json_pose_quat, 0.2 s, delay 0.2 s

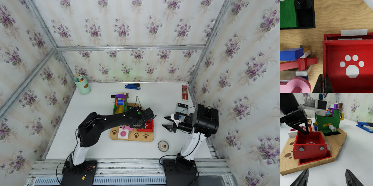R 276 -245 76, 36 92 -13, 93 -36 -2, 61. L 258 -45 67, 31 4 -95, -8 -99 -7, 4. Camera -127 -60 887, 64 -1 -77, -1 -100 0
{"right": {"position": [0.276, -0.245, 0.076], "rotation": [0.377, -0.623, -0.420, -0.542], "gripper": 0.061}, "left": {"position": [0.258, -0.045, 0.067], "rotation": [0.028, -0.987, 0.045, -0.155], "gripper": 0.004}}

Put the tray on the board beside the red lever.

{"right": {"position": [0.276, -0.245, 0.079], "rotation": [0.375, -0.621, -0.421, -0.544], "gripper": 0.060}, "left": {"position": [0.258, -0.053, 0.063], "rotation": [0.016, -0.986, 0.043, -0.159], "gripper": 0.000}}
